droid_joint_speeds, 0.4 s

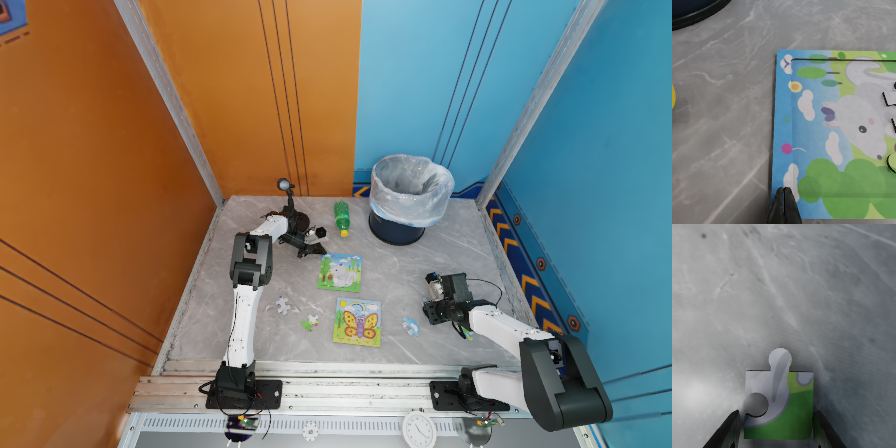R joints 8 73 24 -16 -4 -7, 245 -257 14, 41 12 -90, 28 -96 0, 43. L joints -7 147 116 -57 54 87, 465 106 18, -9 -81 -58, -99 10 1, 0. Camera -122 48 897, 64 1 -77, 1 -100 -1

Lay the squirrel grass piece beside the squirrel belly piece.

[-0.01, -0.03, -0.01, 0.01, -0.04, -0.02, 0.61, 0.00, 0.01, 0.01, -0.01, 0.00, 0.01, 1.00]
